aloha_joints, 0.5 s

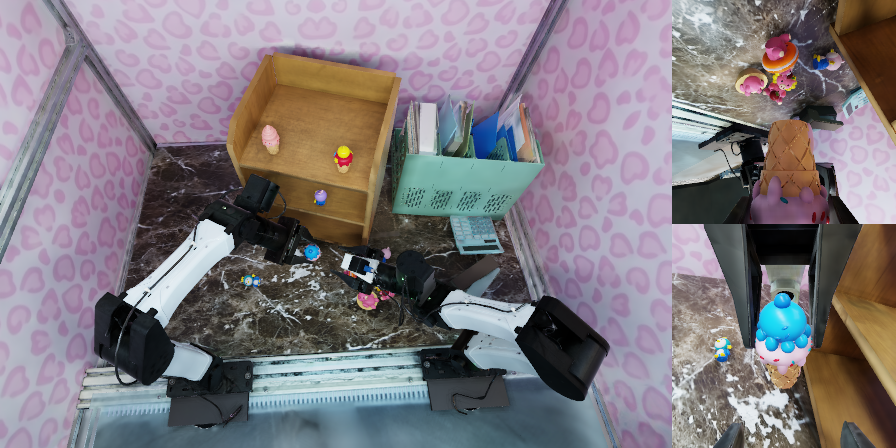R joints 45 69 17 42 -17 -23, 218 -20 180, 47 87 -17, 86 -39 33, 51. L joints -30 86 72 -53 38 -96, 236 47 202, -6 -69 -72, 86 -40 31, 39. Camera -110 2 972, 47 -2 -88, -6 -100 -1
[-0.530, 1.497, 1.257, -0.931, 0.672, -1.683, 0.43, 0.787, 1.206, 0.300, 0.729, -0.290, -0.402, 0.56]

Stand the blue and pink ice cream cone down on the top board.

[-0.529, 1.497, 1.257, -0.931, 0.672, -1.683, 0.00, 0.863, 1.375, 0.393, 0.843, -0.197, -0.369, 0.56]
